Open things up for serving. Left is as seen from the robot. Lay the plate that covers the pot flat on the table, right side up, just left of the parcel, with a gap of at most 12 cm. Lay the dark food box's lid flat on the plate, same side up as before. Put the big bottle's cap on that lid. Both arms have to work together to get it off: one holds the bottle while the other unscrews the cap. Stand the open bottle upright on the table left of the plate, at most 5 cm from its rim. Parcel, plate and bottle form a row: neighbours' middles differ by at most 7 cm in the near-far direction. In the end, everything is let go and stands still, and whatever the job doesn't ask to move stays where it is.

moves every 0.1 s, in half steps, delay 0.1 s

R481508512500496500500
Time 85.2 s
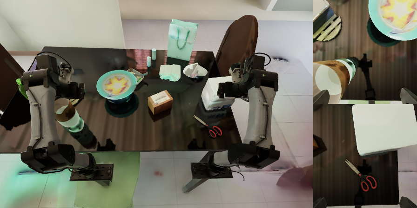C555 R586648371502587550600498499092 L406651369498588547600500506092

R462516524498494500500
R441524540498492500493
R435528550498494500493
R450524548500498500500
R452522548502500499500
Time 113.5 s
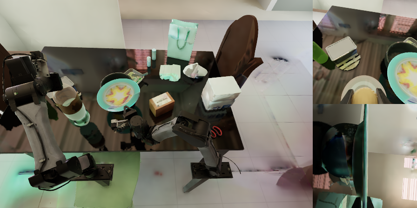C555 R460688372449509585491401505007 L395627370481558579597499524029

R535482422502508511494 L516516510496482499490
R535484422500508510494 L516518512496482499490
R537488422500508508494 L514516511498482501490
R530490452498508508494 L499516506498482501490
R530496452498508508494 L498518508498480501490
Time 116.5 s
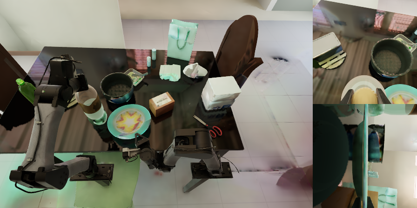C555 R475707342450517585492402516007 L414637377482559579597497525029

R511538505496502489494 L482506496499488504490
R509526504498502491494 L488504497499492504490
R504514501499502494494 L493504496498494501490
R502508499 L497504497
R502506499 L499504498
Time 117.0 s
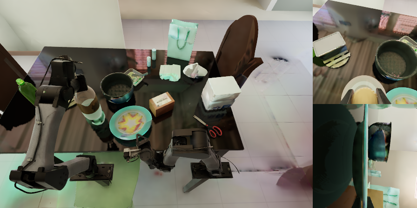C555 R476711343451520585490402517007 L412637377476558578595499530029

R502506499 L500504498
R500504500 L502504499
L502504499
L502504499
L500504498
L500504498
L500504498
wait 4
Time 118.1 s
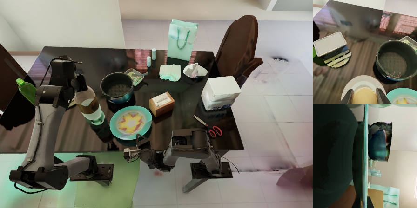C555 R476711343452520585489402517007 L412637377475558577595499531029

L502504499
R503502507 L502504499
R503502513 L502502499
R503502523
R502502533 L502504499
R501502537 L502504500
R496500534498494500494
R488500526500492502494
R483500521500490502494
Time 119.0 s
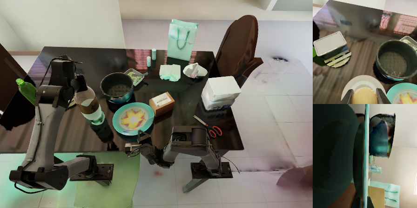C555 R478712349455521587488402517007 L412637377476559577595499531029

R481498518500490502494
R484498517500490500494
R485498511500492500494
R485498511500492500494
R485498513500492502494
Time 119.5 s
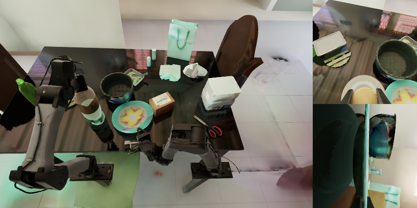C555 R477712353455521587488402517007 L412637377476559577595499530029

R485498511500492502494
R488498509500492502494
R488498509500492500494
R488498507500492500494
R488498505500494500494
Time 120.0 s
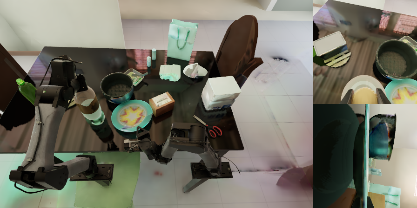C555 R476712355454521587488402517007 L412637377476559577595499530029

R489498504500494502494
R489498504500492502494
R491498504500494502494
R491498504500494502494
R491498502500494500494
R492498500
R494498499
R495498497
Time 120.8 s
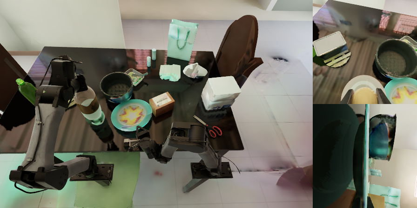C555 R476712356454521586488402517007 L412637377476559577595499530029

R495498497
R495498497
R495498497
R495500497
R495500497
R495500497
R495498497
R497500497
R497500497
hold
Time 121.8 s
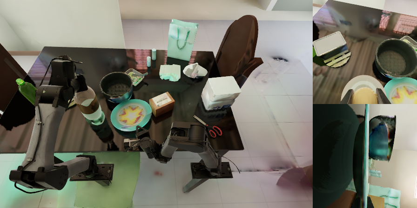C555 R475712356453521586488402517007 L412637377476559577595499530029

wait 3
R499500504
R498500508
R496498509
R495500511
R497500512
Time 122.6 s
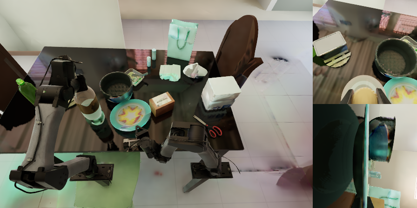C555 R474712356452521585488402517007 L412637377476559577595499530029

R499500512
R502500511
R504500509
R504500507
R506500508
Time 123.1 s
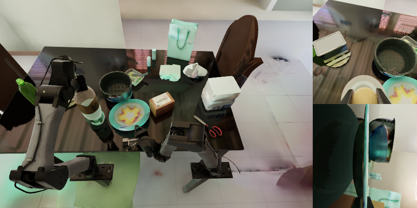C555 R473711357451521585488402517007 L412637377476559577595499530029

R506500508
R507500506
R507500506
R507500506
R507500506
R507500506
R505500503
R505500503
R505500503
R505500503
R506500501
R504500501
R504500501
R504500501
R504500501
R503500503
R507500504
R511500505
R513502505
R517502506
R518500504
R518500502
R515500499
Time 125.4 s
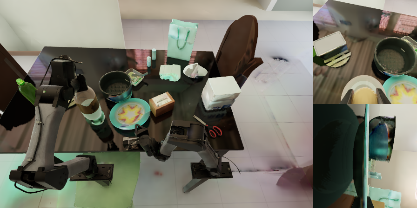C555 R474712358452521585488402517007 L412637377476559577595499530029

R513500497
R512500495
R512500495
R512500495
R507500496
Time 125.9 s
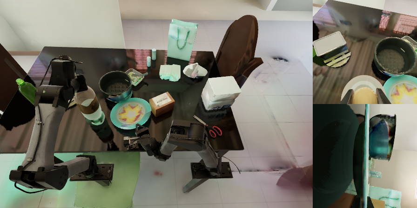C555 R475712359452521585488402517007 L412637377476559577595499530029

R505500495
R503500497
hold
hold
hold
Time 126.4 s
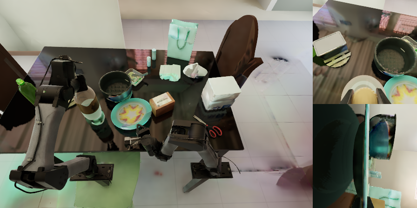C555 R476712358452521585488402517007 L412637377476559577595499530029

hold
R498500500500500500540 L500500500500500500540
R498500500500500500540 L500500500500500500540
R498498500500500502540 L500500500500500500527
R494492501501500504540
R494490501501500506534
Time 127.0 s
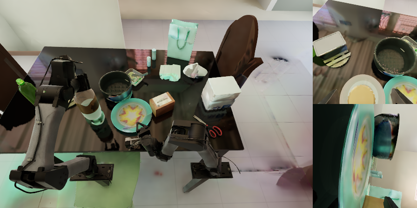C555 R477713358452523585486403518063 L412637377476559577595499530069

R494490501501500506514
R494500499
R494502499
R494502499
R494500499
R494500499
R494502499
R494500499
R494500499
R496502499
R496504499
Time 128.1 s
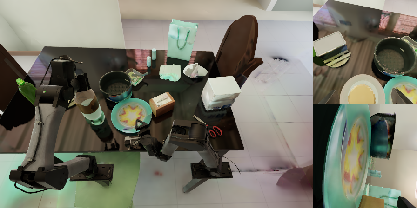C555 R476711358453521586488402517086 L412637377476559577595499530069

R498504500
R498504500
R499506498
R499504498
hold
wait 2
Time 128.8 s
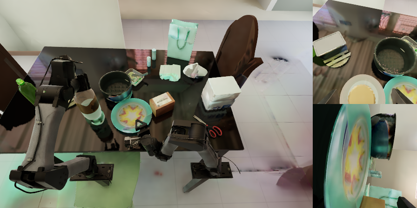C555 R476711358452521585489402518086 L412637377476559577595499530069

R503500495 L501486496
R507500489 L502472492
R513502478 L501452488
R522502468 L498444481498500501500
R531502454 L485452484500502508500
R541502446 L472464489501504513500
R545488447497500497500 L448482502506508520500
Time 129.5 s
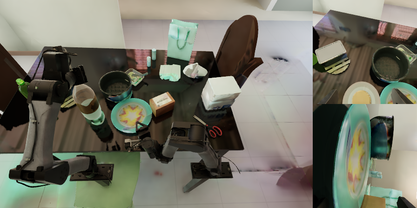C555 R477711354451520585491402518086 L411625377476553581595498530069

R546476451494500499500 L432480517514512526500
R540474470 L450480519515514522500
R535452484490502506500 L457474525523520526500
R533438489486498509500 L454462530530524528500
R533440489486496507500 L457464527529520525500
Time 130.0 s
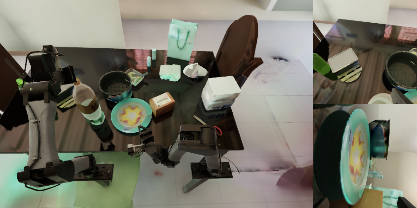C555 R481706347447522582493403521086 L398625380471547583596507529069

R527436490483492510506 L457464527530520528500
R527446490480488506506 L464466529531524532500
R528456494479488503500 L466472523528522531500
R530448497476488507500 L461484516524522537500
R530448497473484508500 L464494514521524542500
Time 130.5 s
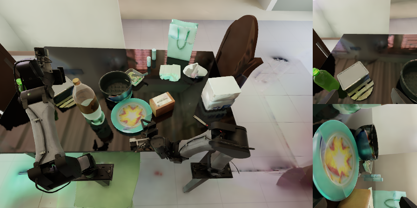C555 R483689346440522577504405530092 L386626385472533590596517524069

R523458497476486507500 L473498508518522537500
R522450503474484512500 L477510503513522540500
R522450509472480516500 L477516501512524546500
R522458509474482512500 L480520497509520541500
R524450510473480518500 L478526497508520543500
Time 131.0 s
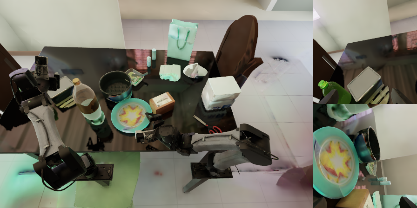C555 R489679349433527569510411545092 L376635386475526593593534516069

R523450507470476522500 L476526498509522547500
R521458505475478519500 L476524498506518543500
R523448506474476523500 L473534500504518544500
R520444503472472524500 L470542503504520546500
R518448502476476523500 L471546501501518539500
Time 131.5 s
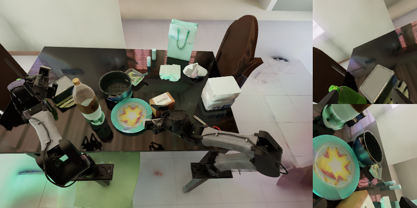C555 R495671355425529559516421559092 L370643385478519596584554509069

R520440501476476525500 L469554503501518541500
R521440497473472527500 L469550503502520546500
R519444496476474523500 L475544502503518540500
R521438499476474525500 L471550499501518541500
R518438494473470527500 L469550499502518544500
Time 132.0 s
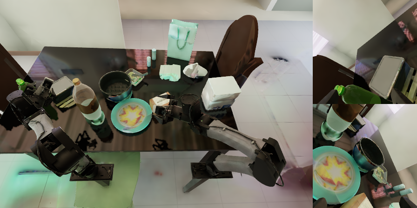C555 R500663362417526549522435573092 L362656385481517597571571502069

R514448493476472525500 L474546498501516539500
R510456500474474525500 L472556497501516539500
R504468501472470524500 L471558499500518543500
R502470500476474523500 L474550498501516539500
R503466507478476526500 L470558495499516541500
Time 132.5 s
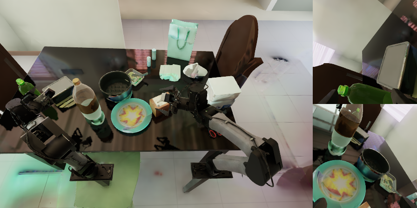C555 R504656366409520535522452585092 L354668385485513598553585497069

R496458507479474530500 L470558495500518543500
R498456510483478527500 L474554496500516537500
R499452514483478529500 L474562498497516538500
R499448514482476531500 L475558500498518543500
R501452513487478528500 L477548501499516539500
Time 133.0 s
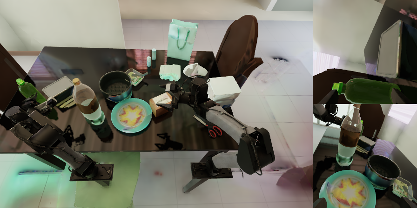C555 R504654372403512523519472594092 L347681384489513599534594491069

R503454515485480527500 L478552507501514537500
R502454511488480526500 L484546515502512535500
R501454513488482526500 L486548517502510533500
R503460505493486519500 L491532512502508525500
R503462503496486518500 L499524514501508521500
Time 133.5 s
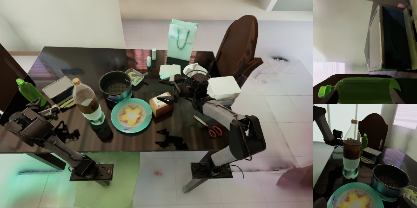C555 R504651377401500513513489598092 L343694385492513599516598488069

R505462503496488516500 L501518515502508517500
R506466508497490514500 L502524517501506515500
R506472508497492512500 L503530515500506510500
R505474505497492512500 L505526515500504508500
R505476505500494510500 L503522515501504506500
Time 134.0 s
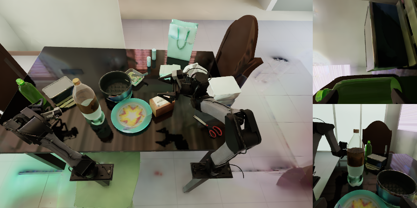C555 R505648380401493507508496600092 L342698387493511599506599489069

R506480501501496506500 L502516511
R505478505500496508500 L500512508
R506476510498496510500 L501508506
R505480514495496511500 L501510506
R506482508498498508500 L501510506
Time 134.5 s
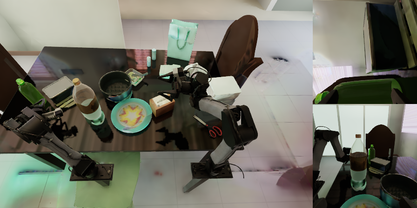C555 R504647381401488504503501600092 L342699388494510599503599490069

R506482501501498506500 L501510504
R504480499505500505500 L500508502
R506484501 L500506500
R505490503 L500504500
R503494503
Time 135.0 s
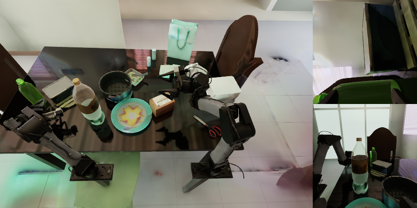C555 R505645381401485502502502600092 L342700388494510599503599490069

R501496502
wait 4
L500502510
L499502520
L498504534
L497508538
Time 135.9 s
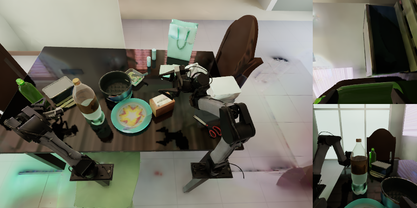C555 R505644382401485502502501600092 L343699391496510599502600490069

L495510530497496495500
L492510525497494495500
L490508518497494495500
L490508518497494495500
L491508512497494495500
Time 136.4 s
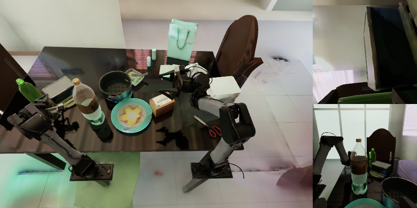C555 R505644382401485502502501600092 L343699397497510599501600490069

L491510510497494495500
L491510512497494495500
L491510510497496495500
L493508511497496495500
L493506511499496496500
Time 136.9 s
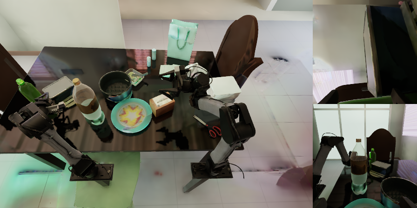C555 R505644382401485502502501600092 L343700400497511599501599489069

L492508506499496496500
L493508504499496496500
L492504500499496496500
L492502500499496496500
L492502500499496496500
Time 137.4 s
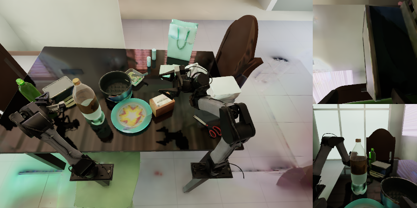C555 R505644382401485503503501600092 L343700401497511599501599489069

L494502499499496496500
L494502499499496496500
L496502499
L496502499
hold
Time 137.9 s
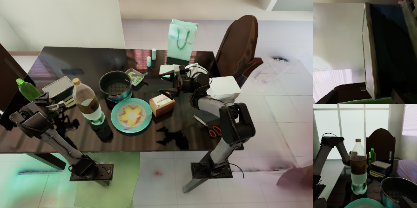C555 R505644382401485503503501600092 L342700401496511599502599489069

hold
hold
hold
L500500500500500500460
L500500500500500500460
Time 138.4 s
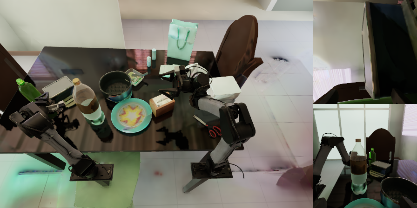C555 R505644382401485503503501600092 L342701401495512599504599489060

L500500500500500500466
L500498500500500500486
L500498500502500500493
hold
hold
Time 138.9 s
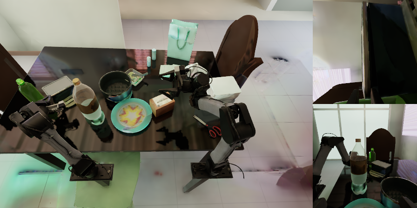C555 R505644382401485503503501600092 L342701401495512599504599488017

hold
L501494504
L500490508
L499490512
L500490516
L503494513
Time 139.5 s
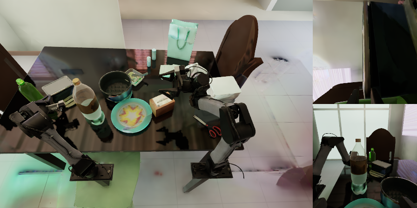C555 R505644382401485503503501600092 L342700402495511599504599489017

L504500509
L503502505498500500483
L503502505498500500483
L503502505498500500493
L501502504498500500493
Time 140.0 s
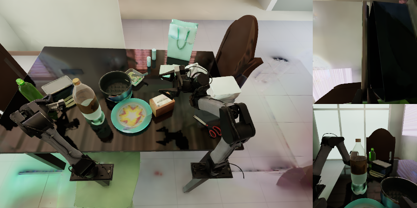C555 R505644382401485503503501600092 L342699403495511599503599489008

L501502502498500500493
L502490500
L502478500
L502458499
L502438499
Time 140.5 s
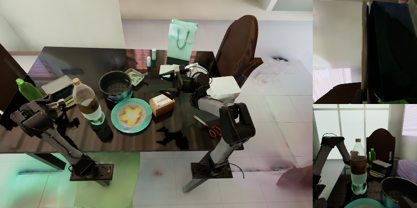C555 R505644382401485503503501600092 L342699403495512599504599489008

L505426497
L502420499
L502430499504502507493
L500444498504502507493
L503456497506502508493
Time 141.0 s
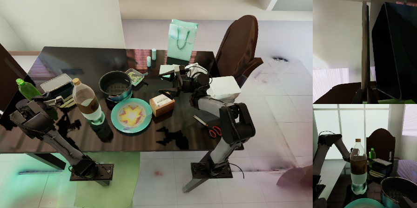C555 R505644382401485503503501600092 L342694403495514599507599486008

L503456497506502508493
L501454496508500510493
L501454496508500510493
L501456496506500510493
L501468496504500507493
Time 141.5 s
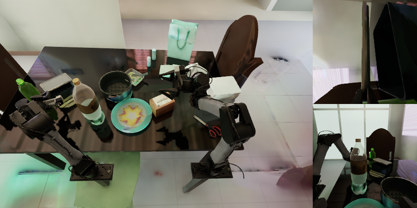C555 R505644382401485503503501600092 L342692403495514599506599487008

L500484498
hold
L500508500
L500508498
L500508498
L500508500
L500506500
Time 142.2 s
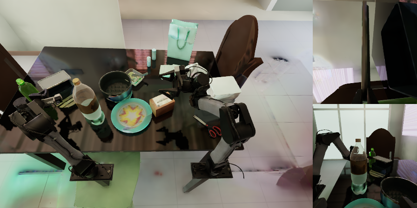C555 R505644382401485503503501600092 L342688403494511599503599489008

L500506500
L500506500
L500506500
L500506500
L511484505
L521462507500496500493
L536430513500492500493
L547398517501490502493
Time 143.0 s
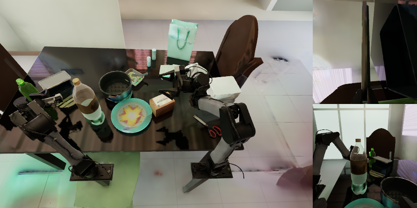C555 R505644382401485503503501600092 L343687404494513599504599487008

L555378519500488500493
L555378519499484496493
L553380521496480493493
L548374522496478491493
L546368521498476491493
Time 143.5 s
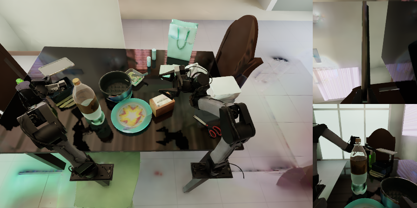C555 R505644382401485503503501600092 L357662409490511599500599489008

L545368519498476491493
L548374513496478491493
L551380510496478491493
L562392498496484491493
L571400488496490491493
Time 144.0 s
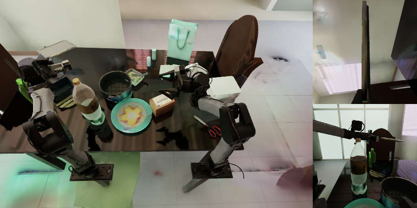C555 R505644382401485503503501600092 L370636415482512598500599488008

L573422476496498491493
L571434468498504491493
L570444465499508494493
L574448464501512494493
L581446464503514495493
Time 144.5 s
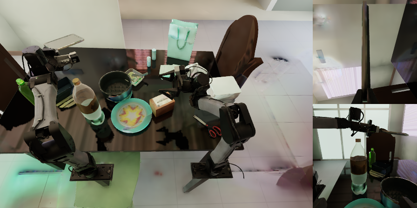C555 R505644382401485503503501600092 L385624412486516598502599484008

L583444462505518495493
L563448468507514497493
L565448468507514497493
L571452468507516497493
L587450463507522497493
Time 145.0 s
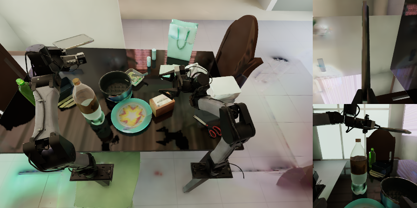C555 R505644382401485503503501600092 L398620407495518598501598482008

L565450468507516497493
L566458464507514497493
L573468462507512497493
L581478460505512497493
L577496454503506495493
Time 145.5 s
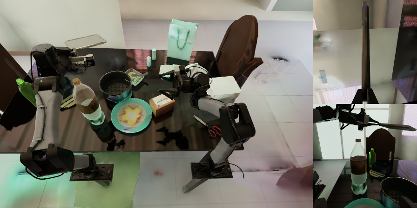C555 R505644382401485503503501600092 L414615401508518598499598482008

L563520457
L556536462497494493493
L547542466497486495493
L539544466499480494493
L535546465501476494493
